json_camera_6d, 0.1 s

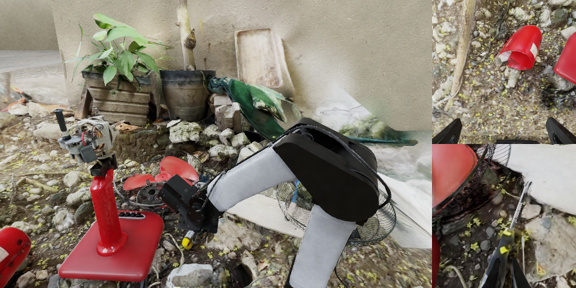R -48 222 648, -5 36 93, 99 14 0, 14. L -523 153 262, -21 60 77, 88 -22 42, 95. Camera 571, 0 -87 -49
{"right": {"position": [-0.048, 0.222, 0.648], "rotation": [0.125, -0.922, 0.365, 0.991, 0.136, 0.003], "gripper": 0.014}, "left": {"position": [-0.523, 0.153, 0.262], "rotation": [-0.419, -0.767, 0.486, 0.883, -0.218, 0.416], "gripper": 0.095}}

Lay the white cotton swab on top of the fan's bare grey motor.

{"right": {"position": [-0.038, 0.239, 0.655], "rotation": [0.120, -0.918, 0.378, 0.993, 0.118, -0.027], "gripper": 0.014}, "left": {"position": [-0.523, 0.153, 0.262], "rotation": [-0.419, -0.767, 0.486, 0.883, -0.218, 0.416], "gripper": 0.095}}
